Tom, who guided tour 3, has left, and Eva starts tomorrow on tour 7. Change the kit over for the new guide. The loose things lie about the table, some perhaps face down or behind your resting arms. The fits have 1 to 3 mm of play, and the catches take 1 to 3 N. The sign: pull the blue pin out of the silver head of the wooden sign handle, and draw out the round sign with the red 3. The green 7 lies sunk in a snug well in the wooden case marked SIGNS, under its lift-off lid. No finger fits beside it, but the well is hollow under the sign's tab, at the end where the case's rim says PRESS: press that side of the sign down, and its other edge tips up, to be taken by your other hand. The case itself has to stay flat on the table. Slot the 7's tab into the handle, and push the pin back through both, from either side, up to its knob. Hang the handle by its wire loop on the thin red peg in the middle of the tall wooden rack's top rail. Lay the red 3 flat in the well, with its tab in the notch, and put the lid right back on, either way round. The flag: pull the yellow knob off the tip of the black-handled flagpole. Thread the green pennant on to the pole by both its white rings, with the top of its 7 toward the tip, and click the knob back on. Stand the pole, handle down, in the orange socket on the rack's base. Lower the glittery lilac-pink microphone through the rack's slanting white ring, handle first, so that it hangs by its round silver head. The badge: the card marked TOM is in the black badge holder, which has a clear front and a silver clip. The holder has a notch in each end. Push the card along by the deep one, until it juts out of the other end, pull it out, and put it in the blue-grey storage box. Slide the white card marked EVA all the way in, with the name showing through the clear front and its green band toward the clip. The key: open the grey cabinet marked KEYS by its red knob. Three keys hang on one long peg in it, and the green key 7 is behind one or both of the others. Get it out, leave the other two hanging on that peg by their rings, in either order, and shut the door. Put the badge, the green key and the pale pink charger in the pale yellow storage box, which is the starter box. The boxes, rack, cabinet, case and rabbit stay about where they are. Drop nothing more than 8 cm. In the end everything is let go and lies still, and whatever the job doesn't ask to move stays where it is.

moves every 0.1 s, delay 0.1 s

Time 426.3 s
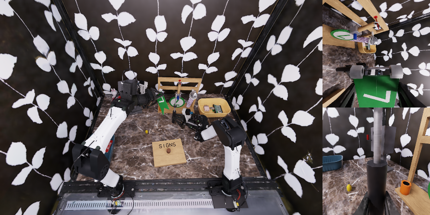C550 R522682385408493538538500592022 L506631379584530546536407494066

R501502500 L559405488491514456490
R501502500 L548425489497513465490
R500502500 L538443488502511474490
R500502500 L521464490508506484490
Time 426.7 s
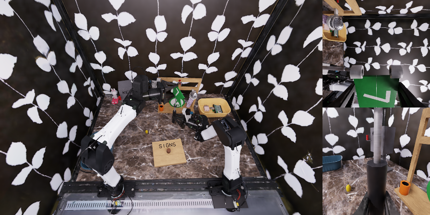C550 R522682385408493539539500592022 L524618378594507533505400507066

L510478493512503490490
L502492495512501494490
L499504497509500497490
L499499496508500497490
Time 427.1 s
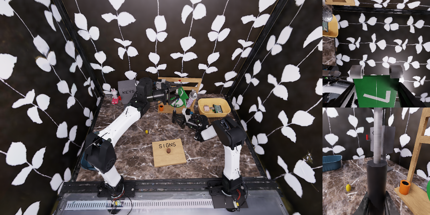C550 R522682385408493539539500592022 L527622378595504531502400507066

L499489496508500497490
L498484495508500497490
L498484495507500498490
L498484495507500498490
